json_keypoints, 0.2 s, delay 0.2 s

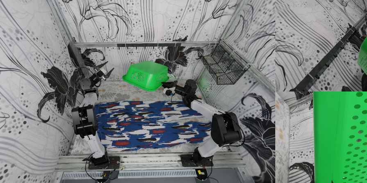R 441 -107 282, 55 83 -4, 35 -19 92, 14. L 488 262 416, 56 -74 36, -37 -61 -70, 49. Camera -109 88 879, 63 -1 -78, -2 -100 0
{"right": {"points": [375.3, -207.5, 287.6, 435.1, -104.1, 266.7, 447.3, -110.5, 298.3]}, "left": {"points": [420.8, 351.0, 372.6, 475.7, 240.6, 391.9, 500.8, 282.7, 439.9]}}

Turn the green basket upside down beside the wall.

{"right": {"points": [350.9, -179.3, 258.1, 432.1, -92.5, 238.9, 437.2, -95.3, 258.0]}, "left": {"points": [417.5, 353.3, 371.7, 474.5, 243.9, 391.8, 499.2, 288.0, 440.1]}}
